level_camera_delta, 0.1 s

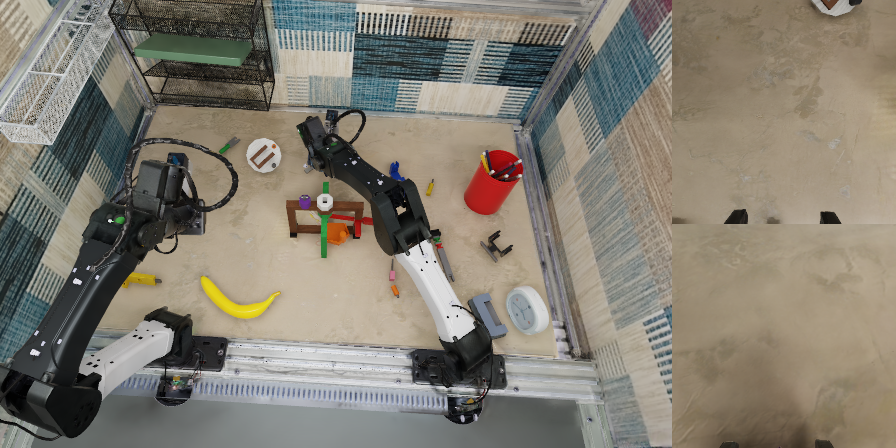R 5 919 756, 12 70 71, 99 -1 -16, 33. L -277 722 435, 3 79 61, 100 -1 -4, 33. Camera 946, 2 87 49, 100 -2 0

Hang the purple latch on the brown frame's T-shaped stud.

R502501500499499502501 L500500500500500500501
